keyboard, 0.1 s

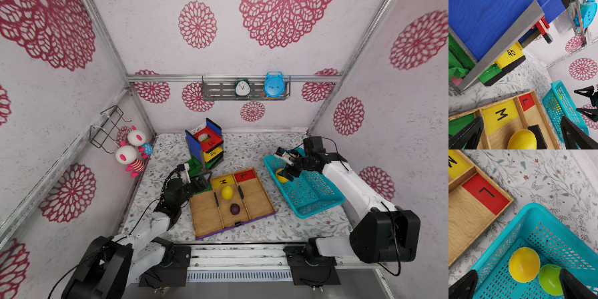R 294 632 417, -35 83 44, 53 -22 82, 92. L -99 646 372, 55 25 80, 64 -73 -22, 91. Camera 800, 0 77 64, 100 0 0

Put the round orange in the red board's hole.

R> d8 f3 w1 q1 x1 L> a4 w2 e1 j1
